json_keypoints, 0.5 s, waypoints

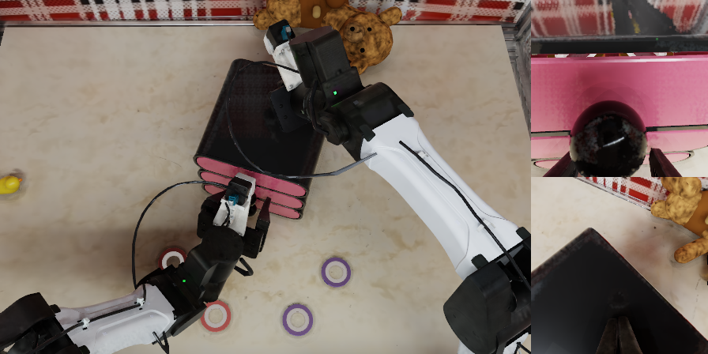R 476 -33 197, 59 33 -74, 49 -87 0, 0. L 329 29 96, 86 -35 -38, -38 -92 0, 57. Camera 52 12 885, 37 -2 -93, -2 -100 1
{"right": {"points": [404.9, -72.5, 285.2, 470.6, -24.0, 196.7, 480.4, -41.4, 196.7]}, "left": {"points": [226.4, 71.1, 141.1, 314.5, -6.6, 95.6, 343.8, 64.4, 95.8]}}

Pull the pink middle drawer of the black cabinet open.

{"right": {"points": [404.6, -72.4, 274.4, 467.2, -26.6, 182.3, 476.9, -44.1, 182.3]}, "left": {"points": [224.3, 72.7, 140.0, 312.2, -4.3, 92.9, 341.3, 66.3, 93.6]}}
